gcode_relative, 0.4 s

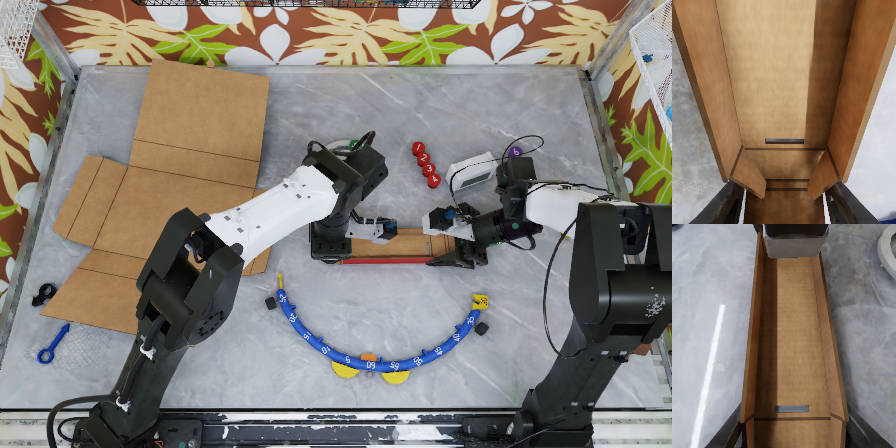R 330 -186 13, 0 74 -67, 100 0 0, 60. L 329 5 21, 0 4 -100, -100 -1 0, 52. Camera -4 -2 854, 41 -1 -91, -1 -100 0

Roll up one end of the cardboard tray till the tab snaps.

T1 G91 G1 X0.0 Y0.0 Z-0.5 A0.0 B0.0 C0.0 S56.4
T2 G91 G1 X-1.7 Y-3.5 Z1.5 A-1.3 B0.4 C0.1 S23.0
